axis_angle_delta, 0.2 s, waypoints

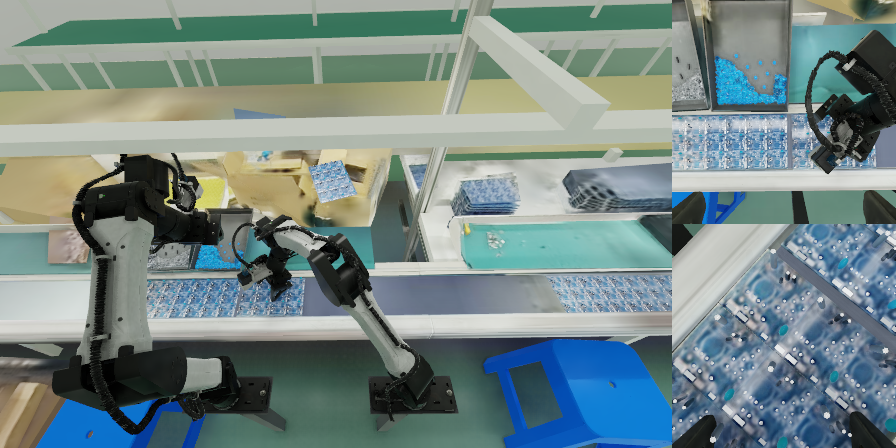R 280 176 9, -38 39 -84, 74 67 -2, 79. L 272 271 294, 46 1 -89, -1 -100 -1, 94. Camera -129 -59 793, 65 2 -76, 0 -100 -2

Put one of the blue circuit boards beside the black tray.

right position: 0.3 0.3 -0.6; rotation: -0.29 -0.93 -0.21 3.2; gripper: 6.9
left position: 0.0 0.0 0.0
